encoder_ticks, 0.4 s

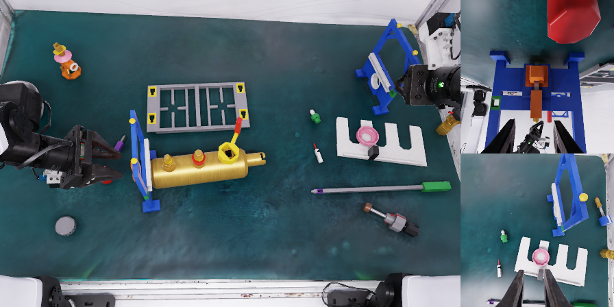R joints -11 85 77 -46 -11 -11, 386 -348 213, 60 9 -80, 4 -100 -7, 23. L joints 7 89 53 -53 48 -91, 265 213 105, 11 -74 -66, 99 15 0, 37. Camera -14 21 724, 44 -5 -90, -2 -100 5
1926,3016,2919,1526,1919,1926,23,2131,3064,2647,1447,2598,1008,37

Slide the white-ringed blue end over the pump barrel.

1869,3115,2941,1758,1811,1865,22,2131,3064,2647,1447,2598,1008,38
